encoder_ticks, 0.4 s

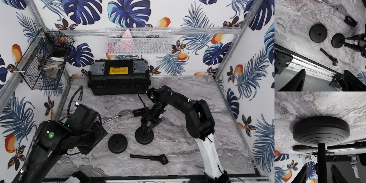R joints 31 132 107 -77 -42 74, 288 0 74, -48 49 -73, -73 -68 2, 44. L joints -34 55 77 -87 0 -74, 147 207 269, 36 -23 -91, 57 -71 41, 67. Camera -118 54 883, 64 -1 -77, -2 -100 0
2401,3545,3267,1169,1571,2889,44,1665,2676,2930,1055,2046,1209,67

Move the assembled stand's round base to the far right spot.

2416,3542,3262,1188,1540,2912,44,1663,2677,2934,1055,2040,1211,66
